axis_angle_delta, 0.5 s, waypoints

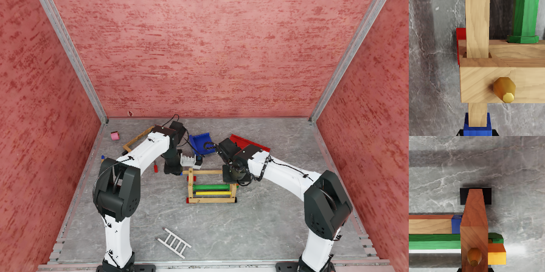R 321 -80 99, 26 0 -97, 1 -100 0, 16. L 361 147 88, 1 -13 -99, -100 0 -1, 17. Camera -101 51 885, 63 -2 -77, -1 -100 1

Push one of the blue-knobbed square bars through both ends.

right position: 0.0 0.0 0.0; gripper: 0.0
left position: 0.1 -1.5 0.0; rotation: -0.74 -0.36 0.56 0.4; gripper: 0.0
